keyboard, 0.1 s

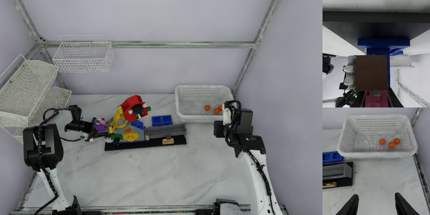R 278 643 450, -1 66 75, 100 0 1, 53. L -274 791 502, 84 53 9, -11 0 99, 28. Camera 891, 1 76 65, 100 -1 0

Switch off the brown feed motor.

L> x1
